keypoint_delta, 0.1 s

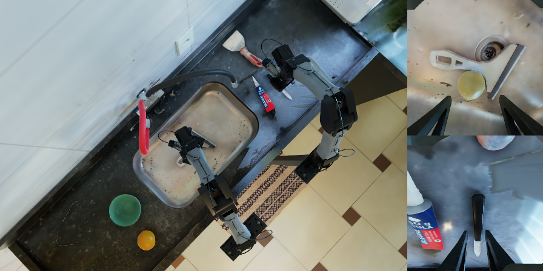R 330 1231 338, 0 100 -2, 73 1 68, 32. L -48 1323 44, 1 100 2, 29 -2 96, 83. Camera 1409, 0 100 9, 100 0 0

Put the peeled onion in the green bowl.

R499473501496500499502500506 L506542492505503488507497496
